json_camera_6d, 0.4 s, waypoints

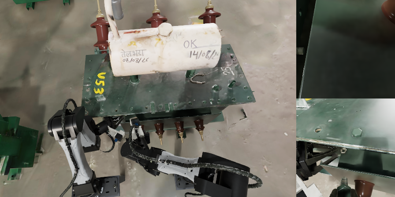R -69 139 785, -33 -50 80, 94 -23 24, 15. L -145 98 914, 79 -45 41, -6 62 78, 24. Camera 803, -1 -38 -92
{"right": {"position": [-0.069, 0.139, 0.785], "rotation": [-0.065, -0.831, -0.553, 0.942, -0.234, 0.241], "gripper": 0.015}, "left": {"position": [-0.145, 0.098, 0.914], "rotation": [0.608, 0.645, -0.462, -0.060, 0.618, 0.784], "gripper": 0.024}}

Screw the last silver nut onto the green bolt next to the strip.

{"right": {"position": [-0.069, 0.139, 0.785], "rotation": [-0.065, -0.831, -0.552, 0.943, -0.233, 0.240], "gripper": 0.000}, "left": {"position": [-0.144, 0.099, 0.916], "rotation": [0.609, 0.641, -0.467, -0.061, 0.625, 0.778], "gripper": 0.026}}
